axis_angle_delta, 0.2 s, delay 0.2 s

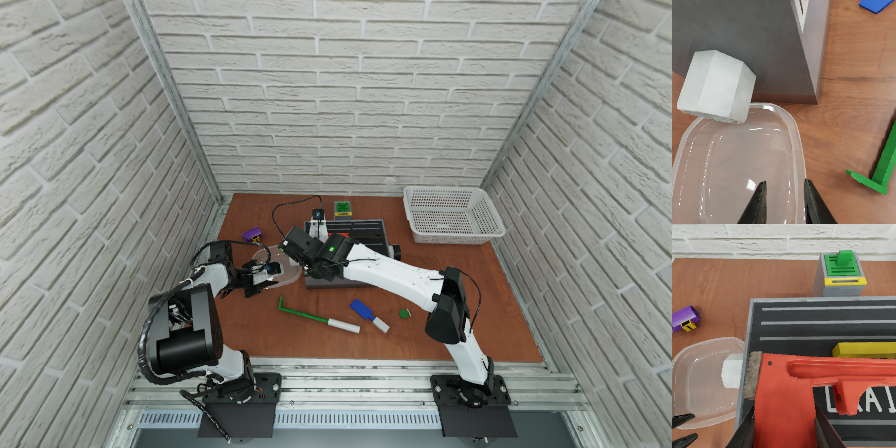R 323 113 229, 77 5 -64, 5 -100 -3, 34. L 294 263 87, 39 -64 -67, -92 -24 -31, 27. Camera -140 71 865, 65 -1 -76, 0 -100 2

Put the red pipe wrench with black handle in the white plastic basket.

right position: 3.7 -3.2 5.3; rotation: 0.94 0.30 0.19 3.7; gripper: 1.8
left position: 0.0 0.0 0.0; gripper: 2.7
